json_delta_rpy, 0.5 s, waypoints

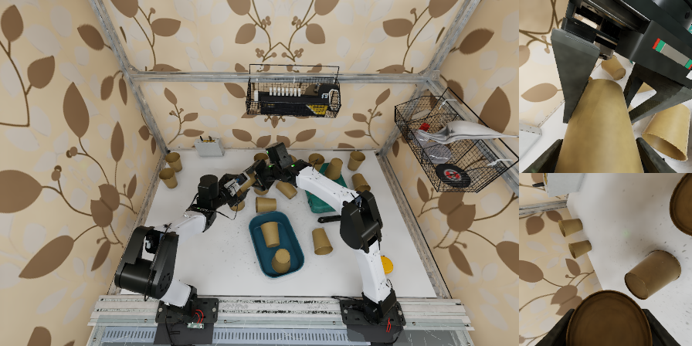R 435 114 167, 27 75 -60, -40 -48 -78, 58. L 409 141 164, 75 -57 -34, -66 -63 -41, 68. Camera -118 63 883, 63 1 -78, 1 -100 0

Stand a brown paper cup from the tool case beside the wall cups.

{"right": {"position": {"x": 1.4, "y": 0.7, "z": 1.0}, "rotation": {"roll": 0.5, "pitch": -0.4, "yaw": -0.1}, "grip": 0.78}, "left": {"position": {"x": 2.3, "y": 0.6, "z": 2.0}, "rotation": {"roll": -1.1, "pitch": -0.5, "yaw": 1.0}, "grip": 0.63}}
